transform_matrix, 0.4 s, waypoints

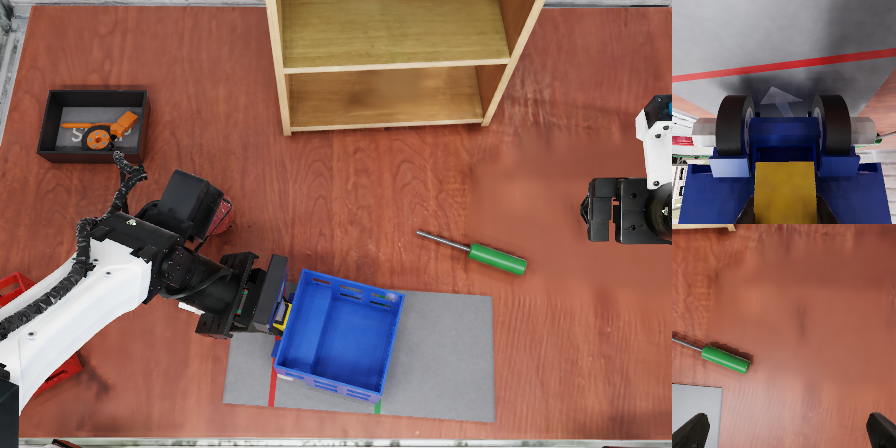R 300 -311 211, 42 0 -91, 1 -100 0, 93. L 204 89 90, -19 -70 -69, 97 -26 0, 30. Camera 22 22 855, 37 0 -93, 0 -100 0
right matrix: 0.906 0.006 0.424 0.300 0.007 -1.000 -0.001 -0.311 0.424 0.003 -0.906 0.211; gripper: 0.093
left matrix: 0.182 0.965 -0.187 0.204 0.665 -0.261 -0.700 0.089 -0.724 0.003 -0.689 0.090; gripper: 0.030

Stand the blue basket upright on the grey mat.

right matrix: 0.906 0.008 0.424 0.300 0.008 -1.000 0.000 -0.311 0.424 0.003 -0.906 0.211; gripper: 0.094
left matrix: 0.176 0.965 -0.192 0.202 0.684 -0.261 -0.682 0.092 -0.708 -0.011 -0.706 0.076; gripper: 0.000
